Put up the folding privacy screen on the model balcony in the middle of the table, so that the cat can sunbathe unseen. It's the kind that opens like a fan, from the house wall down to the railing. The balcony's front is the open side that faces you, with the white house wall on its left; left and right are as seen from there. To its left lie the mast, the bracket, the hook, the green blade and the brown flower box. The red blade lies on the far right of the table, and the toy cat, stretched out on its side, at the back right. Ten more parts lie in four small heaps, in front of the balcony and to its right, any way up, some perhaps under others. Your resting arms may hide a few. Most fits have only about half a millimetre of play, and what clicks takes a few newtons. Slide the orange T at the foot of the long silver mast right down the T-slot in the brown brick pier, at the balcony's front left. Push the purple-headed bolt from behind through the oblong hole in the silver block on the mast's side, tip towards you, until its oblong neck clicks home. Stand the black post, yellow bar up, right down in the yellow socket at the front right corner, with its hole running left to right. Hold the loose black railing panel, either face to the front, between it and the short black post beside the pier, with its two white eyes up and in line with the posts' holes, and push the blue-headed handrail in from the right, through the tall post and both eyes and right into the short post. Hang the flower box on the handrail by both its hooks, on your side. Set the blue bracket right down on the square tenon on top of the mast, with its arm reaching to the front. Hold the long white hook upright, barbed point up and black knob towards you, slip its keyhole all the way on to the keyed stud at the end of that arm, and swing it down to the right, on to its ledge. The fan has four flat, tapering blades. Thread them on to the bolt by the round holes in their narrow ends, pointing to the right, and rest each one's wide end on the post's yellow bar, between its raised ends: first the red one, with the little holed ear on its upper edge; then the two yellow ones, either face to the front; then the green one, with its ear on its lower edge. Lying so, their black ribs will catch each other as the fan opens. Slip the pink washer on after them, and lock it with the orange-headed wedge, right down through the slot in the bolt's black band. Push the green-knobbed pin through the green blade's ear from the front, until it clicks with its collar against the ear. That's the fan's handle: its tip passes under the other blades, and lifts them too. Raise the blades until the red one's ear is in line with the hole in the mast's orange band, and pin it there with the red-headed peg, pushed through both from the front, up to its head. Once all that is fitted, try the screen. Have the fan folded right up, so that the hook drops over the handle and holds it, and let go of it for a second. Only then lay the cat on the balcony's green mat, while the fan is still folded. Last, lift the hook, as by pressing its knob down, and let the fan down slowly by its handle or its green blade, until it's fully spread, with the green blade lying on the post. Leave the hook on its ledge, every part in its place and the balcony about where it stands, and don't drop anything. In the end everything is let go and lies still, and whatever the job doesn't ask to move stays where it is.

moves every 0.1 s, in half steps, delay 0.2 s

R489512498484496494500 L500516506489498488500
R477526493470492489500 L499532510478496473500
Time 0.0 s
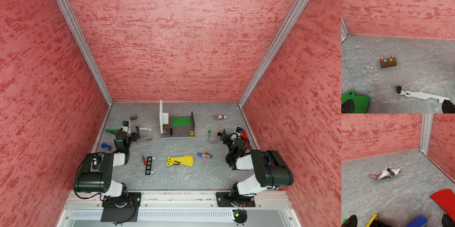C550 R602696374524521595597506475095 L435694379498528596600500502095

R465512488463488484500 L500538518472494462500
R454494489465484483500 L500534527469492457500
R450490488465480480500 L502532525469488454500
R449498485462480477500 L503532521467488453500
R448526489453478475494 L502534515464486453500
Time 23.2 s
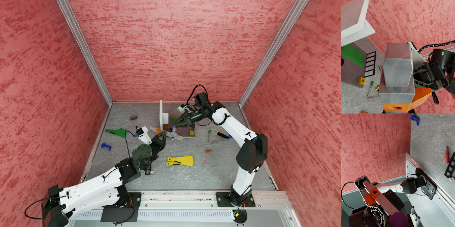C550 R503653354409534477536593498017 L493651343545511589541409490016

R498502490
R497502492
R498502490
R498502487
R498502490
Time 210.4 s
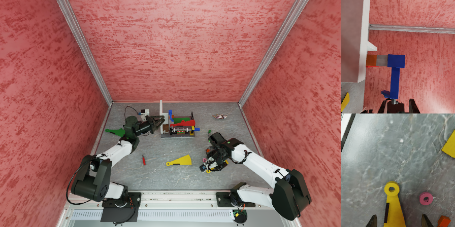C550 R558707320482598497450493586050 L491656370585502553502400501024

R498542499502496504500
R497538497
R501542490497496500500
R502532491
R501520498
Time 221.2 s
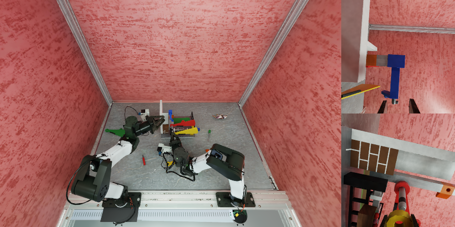C550 R504687365482505598477403500026 L491656370585502553502400501024

R490500505
R493496502
R493496502
R493496502
R494496500
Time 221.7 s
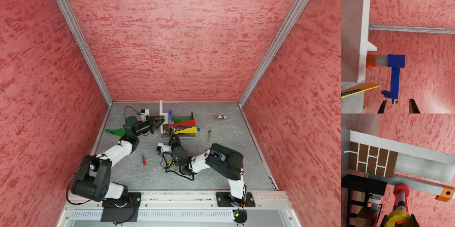C550 R503688365482504598476403500026 L491656370585502553502400501024

R497498500
hold
hold
R499500502
hold
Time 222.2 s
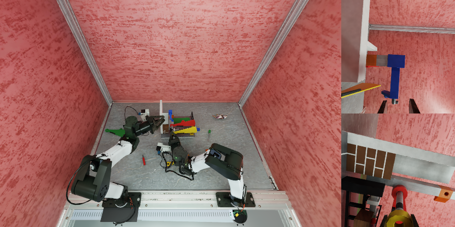C550 R503687366481504598477403499026 L491656370585502553502400501024

R500500503
R500500503
R500500503
hold
R500500503
R500502503
R499502504
R498502506
R498500509
R499500513
R500502516
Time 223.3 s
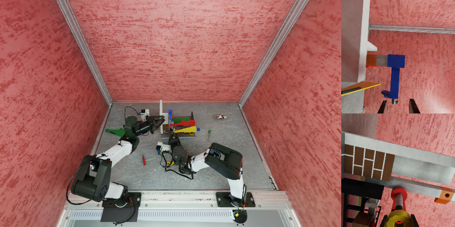C550 R502687367481503598478403499026 L491656370585502553502400501024

R499504513
R498504514
R498504514
R498504514
R498506514
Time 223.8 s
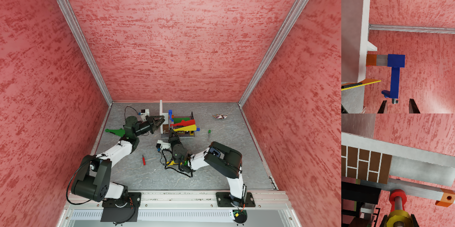C550 R502686370481503598479402499026 L491656370585502553502400501024

R498506514
R499504513
R498504514
R498504514
R498504514
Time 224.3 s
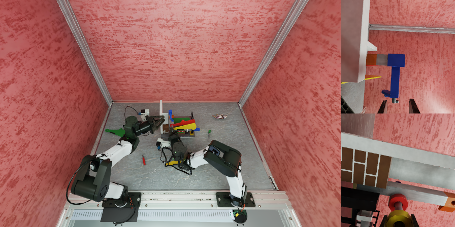C550 R502686373481503598479402499026 L491656370585502553502400501024

R500504516
R500504516
R498504514
R500502516
R500502516
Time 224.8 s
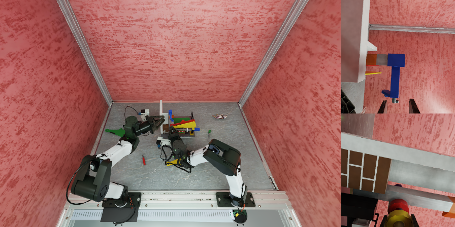C550 R502687376481503598478402499026 L491656370585502553502400501024

R501502514
R502502510
R502502504
hold
hold
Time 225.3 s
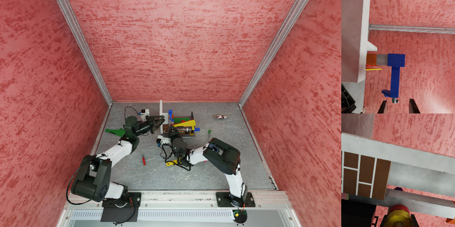C550 R502687378481503598478402499026 L491656370585502553502400501024

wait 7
R497504495500498503490 L497510503494498500500
R493508486498496506490 L495520506490496502500
R497504492496498510490 L487500512485488505500
R501500498495500514490 L479480518483480507500
R501498498495500514490 L468452512482474511500
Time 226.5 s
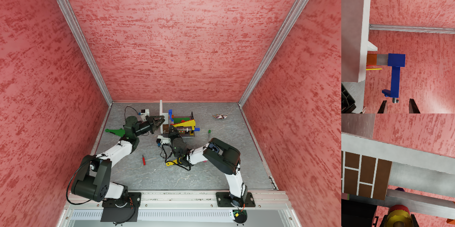C550 R502687378481504598478402499026 L491658370585504553503400503024

R501496498495498514490 L461430506484472512500
R500496497495498512514 L449438503483468517500
R500496497496498507511 L442458508477466520500
R504496498498500506510 L437508533469464523500
R505496497499502504500 L437544554463464524500
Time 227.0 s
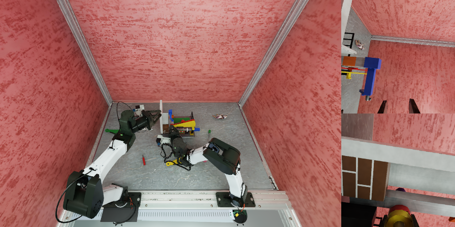C550 R502687378481504598484401501031 L486643370576509564506400507024

R507494495 L447562552466472521500
R509494481 L447572557466474521507
R509494465499502504500 L446568556467474522507
R510494458498502506500 L448550553474476520500
R514504441495502503500 L444550549476478521500
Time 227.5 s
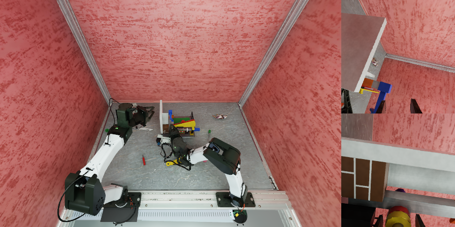C550 R503687378481504598485401501036 L475649380560531574515405528030

R510510424493500502500 L438558547473478522500
R509512426493498502500 L442556542474480520500
R491518426487492499500 L443558535474480520506
R475520425483488501500 L442558529474482520506
R465522422479484500500 L440556530473482519500
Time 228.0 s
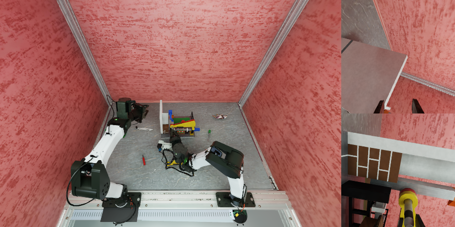C550 R504690369480509598482402505036 L466656389547545576520411541031

R452534427474482496500 L431562530470482522500
R449542440468480494500 L427568526467480522500
R452536455470482495500 L436564519469484521500
R453530469467484498500 L433566513469484521507
R456532475464486498500 L430566510467484522507
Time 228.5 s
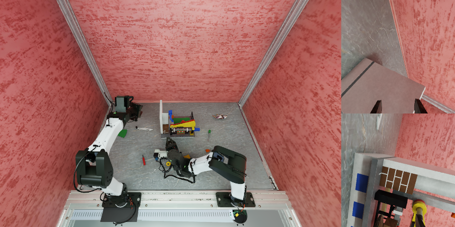C550 R495697358471525592475405518036 L453666395531562572523421557035

R460530479467488498500 L434560509469484521500
R466536475464488495500 L429562505467484522500
R474544472461490493500 L425566501465484522500
R478544470461490493500 L430560498466486521500
R484548467460492491500 L424564492463486521507
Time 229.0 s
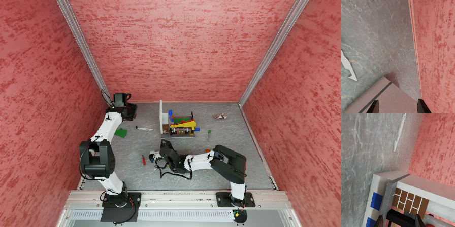C550 R488700357466540585472409532036 L443674399518574565525432569042

R489552467457494489500 L422568485460486521507
R495550469461498490500 L429562484464488519500
R501550466460500489506 L426566475460488521500
R506552460455502487506 L424566471458490521500
R507548461460502489500 L431558472460490518500
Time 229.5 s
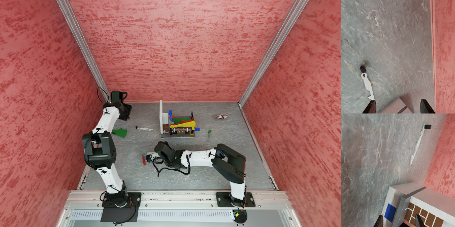C550 R483705353465560572467420551038 L428684400503586552525449582048

R513544458458504487500 L427562465457490519507
R519544453457506486500 L425564456455490519507
R520540456461506487500 L433556458457492516500
R524534452459508486500 L430560452454492516500
R529532448456508483500 L428560445451494516500
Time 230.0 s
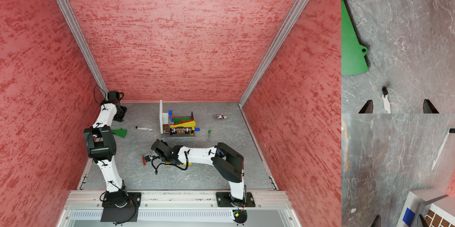C550 R483708349469575559465433566041 L416691398492593537524466591054

R525528453461508484500 L437552448456496514500
R533526447458512484500 L433556446454494513506
R540526439455514482500 L428556448454492513506
R536524447462512483500 L445546457462494510500
R540518442460514481505 L466536457471496506500
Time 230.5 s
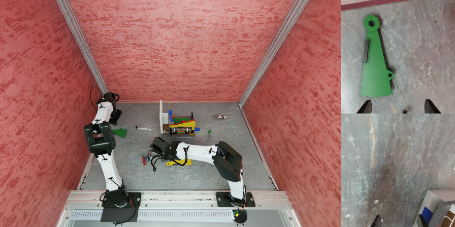C550 R487709343477588542466453581041 L403700394483597517521486597060

R547514437456516480505 L488522463476500503500
R539514446463514481500 L497514470482500503500
R539510446465514483500 L497514473483500501500
R540510448466514481500 L497514476485500502500
R540506448469514481500 L497514479486500501500
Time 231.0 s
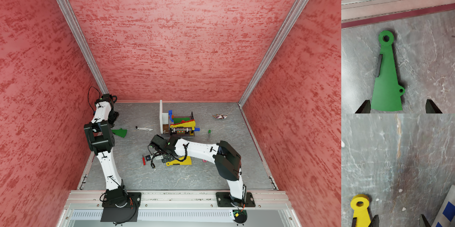C550 R490708338485595527470469590046 L399703392481598511520493598060

R536504452472514483500 L498512485489500501500
R531510458478510486500 L499508492493500499500
R526508464481508486500 L500502497
R522504469484508488500
R518498470482508490500
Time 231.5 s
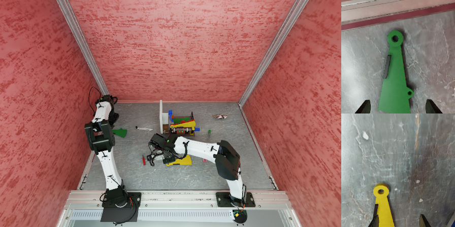C550 R494706333492598516475483595046 L398704389480598504520500598060

R519498469482508490500
R519498469482508490500
R518504470485506490500
R517510475488504489500
R514512478489502491500
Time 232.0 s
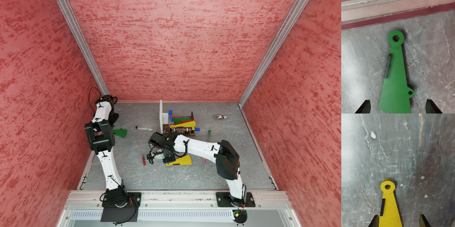C550 R495704331493599510479489597046 L398704389480598504520500598060

R513512479491502492500
R511512481492502493500
R510510482492502493500
R509510484494502495500
R506508487494500495500
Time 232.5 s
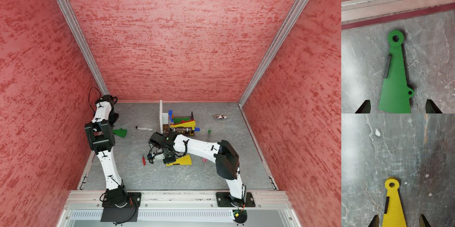C550 R496704330495600508480491598046 L398704389480598504520500598060

R505506491
R502504494
hold
hold
hold
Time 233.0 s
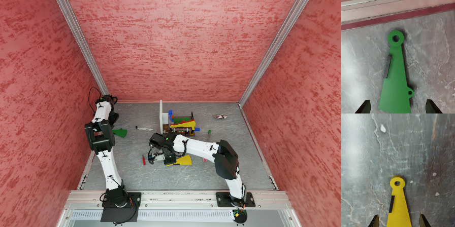C550 R497705328498600505480494598046 L398704389480598504520500598060

R483510504501496514500 L496530505503500503500
R468520509503492527500 L494558510506498502500
R465520509503492530500 L493566508
R478524507502494534500 L494568500502498501500
R489520512501496535500 L494566498499498502500
R495510512503498530500 L497554495
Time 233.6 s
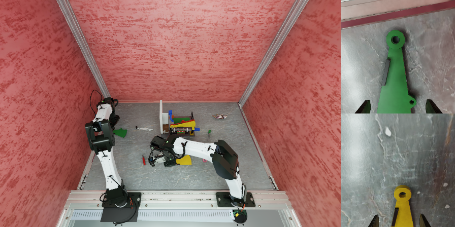C550 R497712327494600503479496598046 L398711389480598505520499598060

R488506514504498522500 L498538496
R478504510506496521500 L498522496
R483506507505496515500 L498512496
R490500505504496511500 L499512492
R488490508504496511500 L501512490
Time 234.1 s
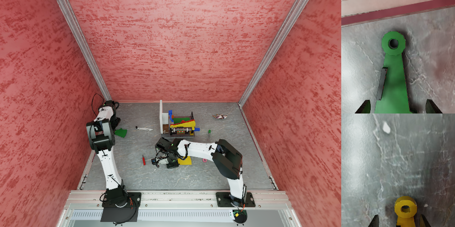C550 R498720327486599500480497598046 L397717390480598505519499598060

R489488506505496510500 L499512492
R493488508503496508500 L498508496
R493488508505496507500 L497510500
R493488508505496507500 L496518499
R493494505505498507500 L497524497
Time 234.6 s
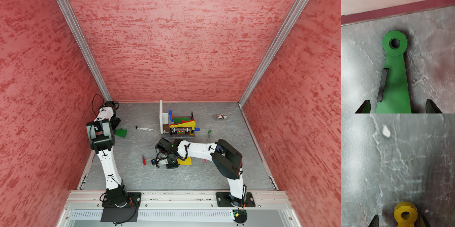C550 R497721327484599501480496598046 L397718389480598504519500598060

R493498502503498505500 L497526495
R493498502503498505500 L497522497
R493500502 L498516499
R494506500 L498512499
R496506499 L500508497
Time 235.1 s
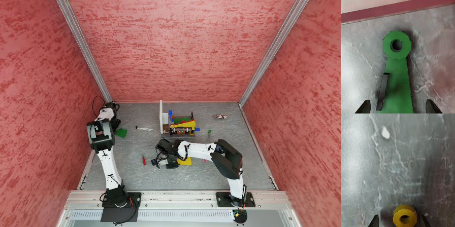C550 R497722327482598501479495598046 L397721389480598504519500598060

R496504499500500503500 L498506499
R496504499 L498504499
R496502499 L498504499
L500504497
L500504497497500500486
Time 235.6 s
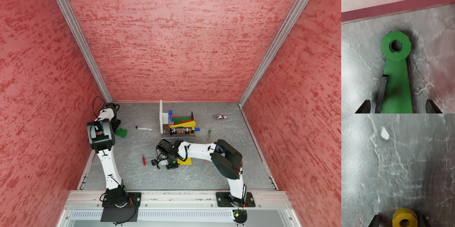C550 R497723327481598502479494597046 L397722389480598504519500598060

L500504497498500499486
L500504497498500499492
hold
hold
hold
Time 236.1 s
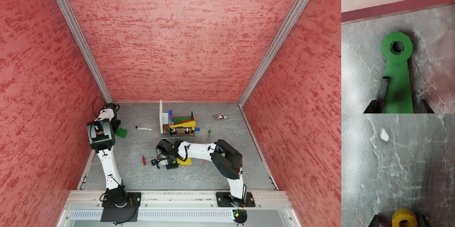C550 R496723327480598502479494597046 L397722389480598504519500598047

R501502498498500499487 L503500500500500500460
R503502500500500497487 L500500500500500500460
R501502498501500498493 L501500498500500500461
L502500501500502500461
L500500500500500500461
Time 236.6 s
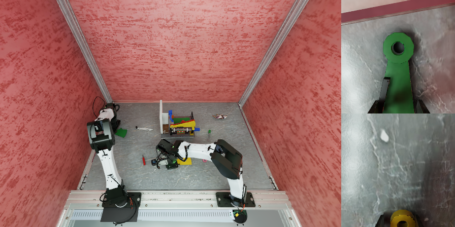C550 R496723327480598502479494597034 L397722389480598504519500598040

R503502503 L500498500
R503502503501500498467
R503502503501500498467
R502502501501500498475
R503502503501500498475
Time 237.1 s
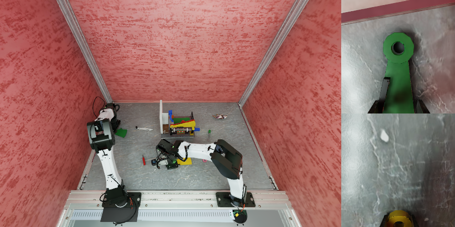C550 R496723327480598502478494597026 L397723389480598504519500598040

R502502501500500500475
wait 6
R502470507504498498490
R502440515511496496490
R482412527524492505490
R456388536537488519490
R452412527545484521490
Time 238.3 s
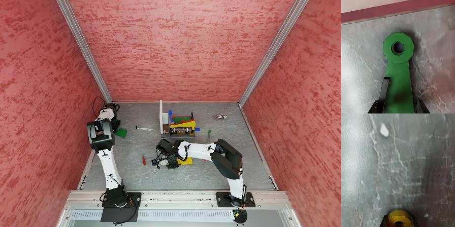C550 R497722328483599503478493597026 L397723389480598504519500598040

R454444513550482519490
R455468506554480518490
R458478509554482518490
R450460520557484523490
R440440532560486531490
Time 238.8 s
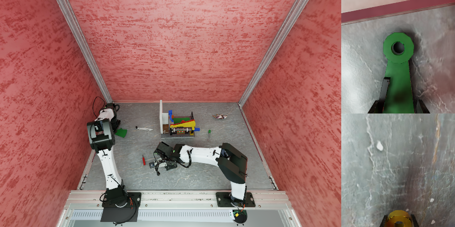C550 R493717328477595522468471590026 L397723389480598504519500598040

R439426540562488535490
R441424544560488534490
R445422551562492533490
R449416556562494533490
R458412564562498533490
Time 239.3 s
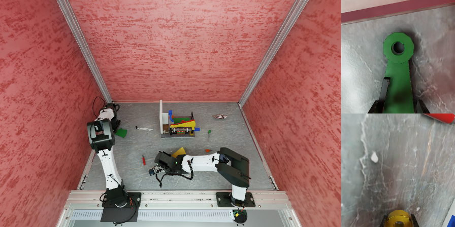C550 R488718331466581547462442572026 L397723389480598504519500598040

R465408570562500530490
R475400574563504528490
R484394579564508527490
R500392579566514525490
R511390579564518524490
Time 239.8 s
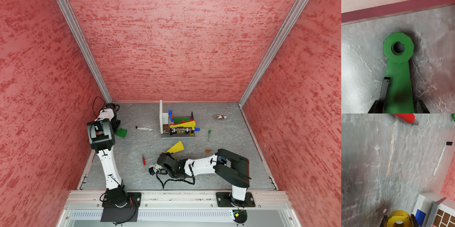C550 R486712339457562566465421551026 L397723389480598504519500598040

R526390571563522523490
R536392566562526520490
R549394559558530519490
R562394554556534517490
R565406544548532515490
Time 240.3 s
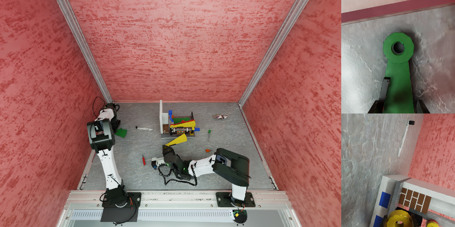C550 R492700351461531587473406522026 L397723389480598504519500598040

R560422534541528514490
R551436526532524512490
R534448519524518513490
R520452523518514513490
R512456526514512512490
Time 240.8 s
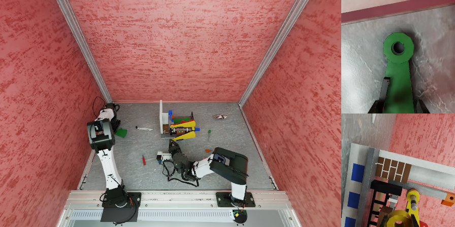C550 R501693356472513595475403506026 L397723389480598504519500598040

R509464529512510511490
R506464529509508511490
R502464528511508512490
R498460527509506514490
R495460527509506514490
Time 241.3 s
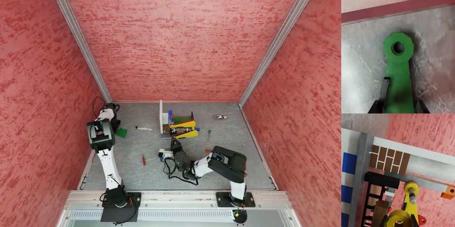C550 R505692359477509597475403503026 L397723389480598504519500598040

R494460522509504514490
R493462518508502512490
R491466511508502512490
R491466511508502512490
R489466509508502512490
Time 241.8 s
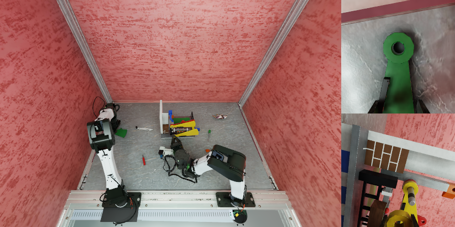C550 R505691362479508597475403503026 L397723389480598504519500598040

R491464511508502512490
R493470508506502511490
R499480504503502508490
R502490501
R502494501
R502494501
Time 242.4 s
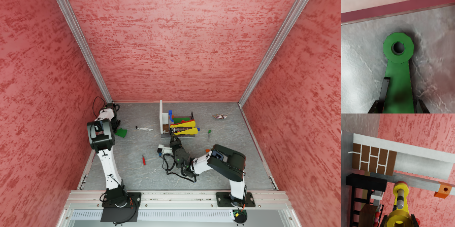C550 R504687363479505598479402500026 L397723389480598504519500598040

R502496501
R502496501
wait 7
R497502503504498498490
R493506505505498497490
R493506505505498497490
R488510508504498495490
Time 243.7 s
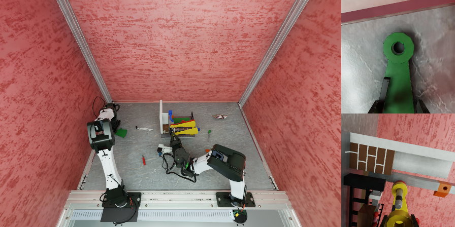C550 R504686363480504598481402500026 L397723389480598504519500598040

R486512509502498491490
R486514509501498493490
R490516505501498493490
R493522502499498492490
R494522500499498492490
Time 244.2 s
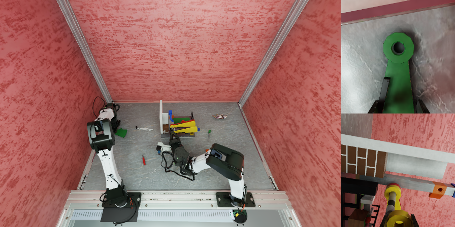C550 R503685365480501598482402497026 L397723389480598504519500598040

R494520500499498492490
R496518499499498492490
R496516499500498494490
R497510497
R498504499
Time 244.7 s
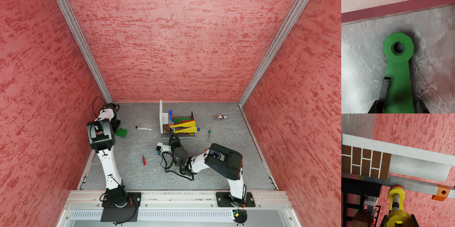C550 R503686365480502598480402498026 L397723389480598504519500598040

hold
R500500500
R499500502
hold
hold
